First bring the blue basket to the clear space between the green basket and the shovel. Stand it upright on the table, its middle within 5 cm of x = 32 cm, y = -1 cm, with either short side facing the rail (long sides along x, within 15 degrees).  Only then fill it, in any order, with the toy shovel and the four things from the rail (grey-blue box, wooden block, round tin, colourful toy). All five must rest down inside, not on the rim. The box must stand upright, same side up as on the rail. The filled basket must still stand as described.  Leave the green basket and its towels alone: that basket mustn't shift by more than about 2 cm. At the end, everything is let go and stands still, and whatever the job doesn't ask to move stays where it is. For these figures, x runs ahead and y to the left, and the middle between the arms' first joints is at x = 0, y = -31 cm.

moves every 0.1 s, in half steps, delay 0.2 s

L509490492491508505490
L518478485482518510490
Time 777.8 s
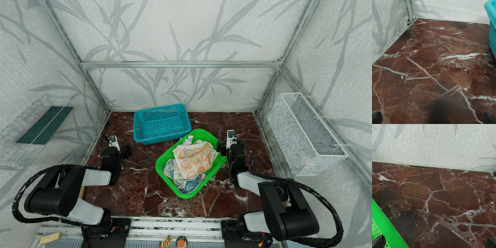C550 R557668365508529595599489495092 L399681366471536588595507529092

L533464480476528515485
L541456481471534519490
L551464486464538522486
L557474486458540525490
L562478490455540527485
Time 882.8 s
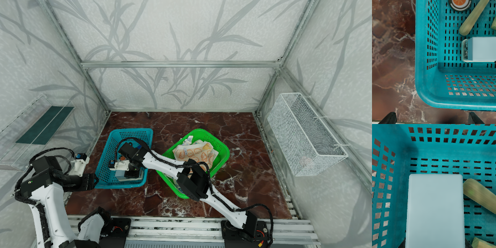C550 R419690327445583498494499600042 L390665309498592538600500504065

R495506491497494503520
R496506493496494501520
R498506494496496501514
R500506497
R500502500
R501494502
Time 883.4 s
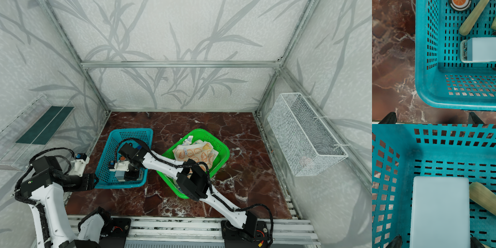C550 R419691326444583495492500600061 L390665309498592538600500504065

R500492503
R500494503
R500494503
hold
R506504500
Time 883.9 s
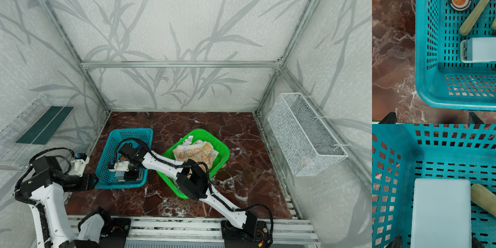C550 R418691326443582495491500600061 L390665309498592538600500504065

R506506500
R504504502
R503504500
R503504500
R503504500
R503504500
R503504500
R503504500
R503486500501500502500
R501466502
R501438502504500507500
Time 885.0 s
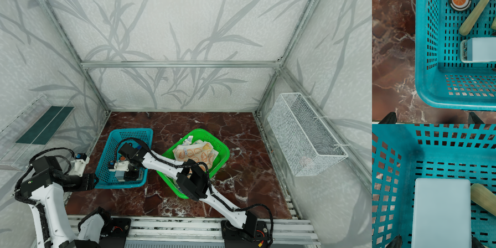C550 R419691326444582494491501600061 L390665309498592538600500504065

R500408503507500512500
R507384502507500515500
R515362503509500516500
R531356497506500513500
R546366490505500509500
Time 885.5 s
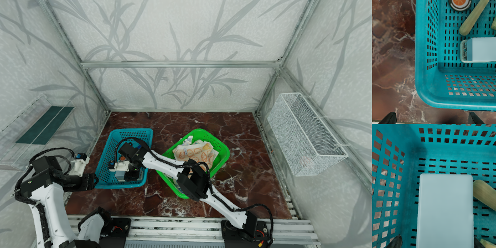C550 R420688325444583494491501600061 L390665309498592538600500504065

R560386484503500503500
R567404477500498500500
R568412472500498500500
R568414469500498500500
R561418467
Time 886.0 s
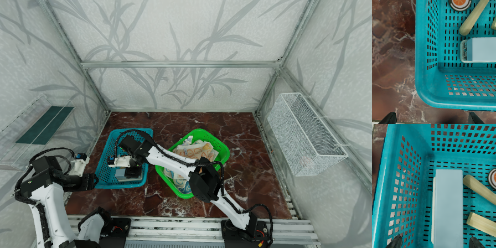C550 R428671322443582495491500600061 L390665309498592538600500504065

R554420471503500503500
R537436479
R521452490
R512466495
R510472497
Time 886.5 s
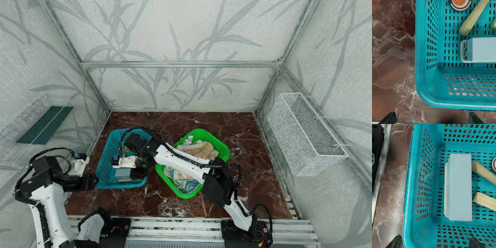C550 R437662317445583494491501600061 L390665309498592538600500504065

R509472495
R507470496
R506470498
R504474499
R503484500
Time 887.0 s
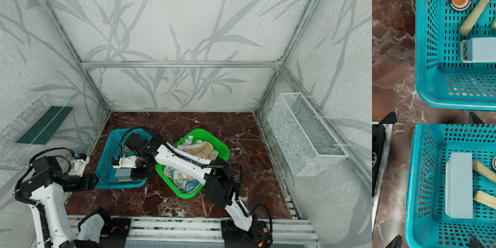C550 R438661317445583494491501600061 L390665309498592538600500504065

R501496502
R498504501
R498508501
R498508501
R498508501
